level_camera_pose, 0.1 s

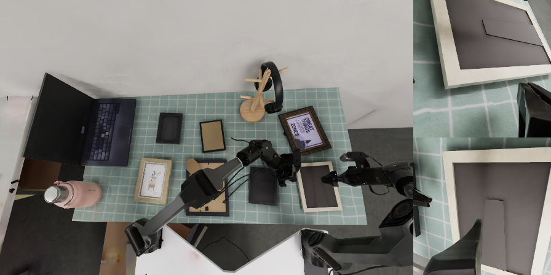R 421 830 57, -36 93 1, 93 36 6, 91. L 273 849 59, 65 59 -47, -24 -43 -87, 0. Camera 893, -9 96 27, 100 9 0
R605707264464593501593536506091 L568712265565559453476457413000

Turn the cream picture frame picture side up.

R606708264463593502593537506090 L569712264566559453477457413000
